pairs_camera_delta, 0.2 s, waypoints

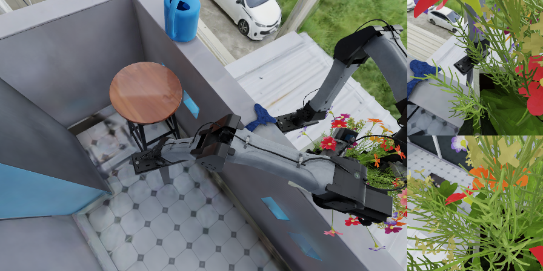R 438 145 554, -46 83 31, -89 -45 -10, 8. L 319 47 569, 35 -43 84, 89 43 -15, 8. Camera 777, 14 -34 -93

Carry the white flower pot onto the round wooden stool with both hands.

R: position x=-29 y=-33 z=-18 rotation rx=-1.7 ry=+0.3 rz=+1.7 grip=-8 | L: position x=-25 y=-33 z=-10 rotation rx=+0.4 ry=-0.8 rz=+0.2 grip=-8
